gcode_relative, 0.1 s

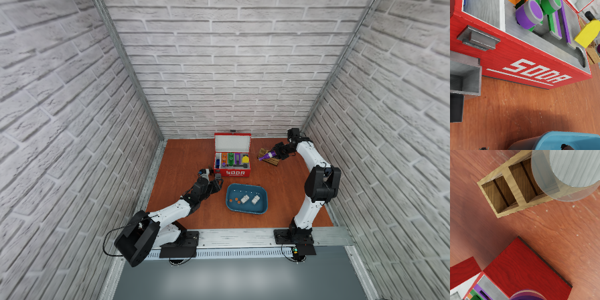R 448 -255 159, 36 42 -83, -76 -39 -53, 36. L 274 95 118, 68 -56 -47, -9 -70 71, 44. Camera -124 69 906, 63 -1 -77, -2 -100 0

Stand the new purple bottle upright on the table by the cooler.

T1 G91 G1 X-9.1 Y0.0 Z-5.7 A5.3 B3.7 C-1.3 S0.0
T2 G91 G1 X5.9 Y-26.8 Z11.4 A-2.0 B0.9 C-0.3 S45.0
